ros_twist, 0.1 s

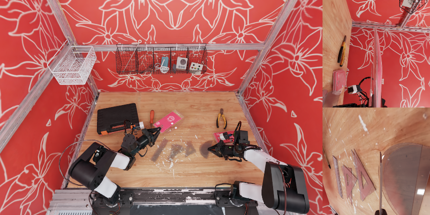R 236 -219 50, 36 68 -64, -29 -57 -77, 1. L 300 74 162, 64 -77 1, 5 6 100, 9. Camera -133 58 875, 64 0 -77, 0 -100 -1

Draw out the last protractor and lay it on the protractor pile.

right_twist: {linear: {x: 0.000, y: 0.000, z: 0.000}, angular: {x: 0.00, y: 0.00, z: 0.00}}
right_gripper: {position: 0.000}
left_twist: {linear: {x: 0.000, y: 0.000, z: 0.000}, angular: {x: 0.00, y: 0.00, z: 0.00}}
left_gripper: {position: 0.005}
